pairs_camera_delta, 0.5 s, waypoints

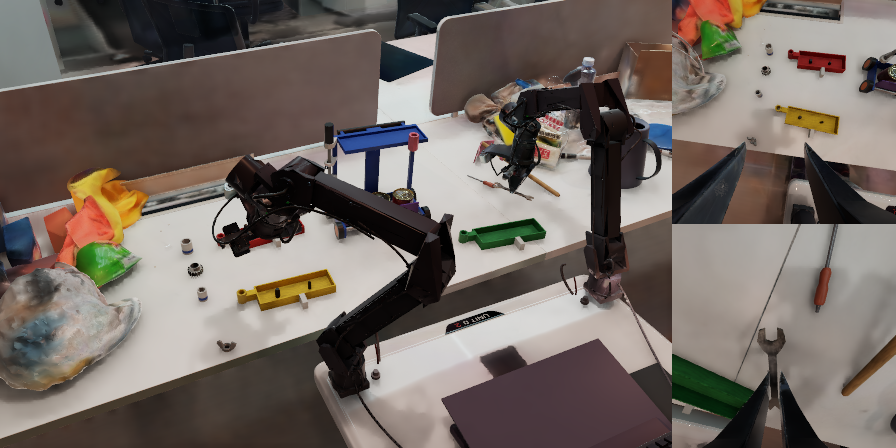R 466 -93 1582, -2 80 60, 63 -46 63, 10. L -148 32 1132, -31 36 88, 84 -34 43, 62. Camera 930, 0 -80 -60

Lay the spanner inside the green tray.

R: position x=-42 y=+36 z=-94 rotation rx=-0.2 ry=-28.6 rz=-23.2 grip=-10 | L: position x=+0 y=+0 z=+0 rotation rx=-0.1 ry=+0.0 rz=+0.0 grip=-1
